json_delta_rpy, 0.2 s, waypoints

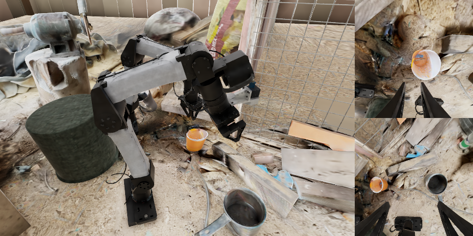R 274 -269 309, 44 3 -90, 2 -100 -2, 95. L 267 15 153, 4 -6 -100, 38 -92 7, 31. Camera 1 -685 695, 22 77 -59, 96 -28 0

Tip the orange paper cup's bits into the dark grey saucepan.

{"left": {"position": {"x": -2.6, "y": 0.0, "z": -12.6}, "rotation": {"roll": 1.8, "pitch": 0.9, "yaw": 1.0}}}
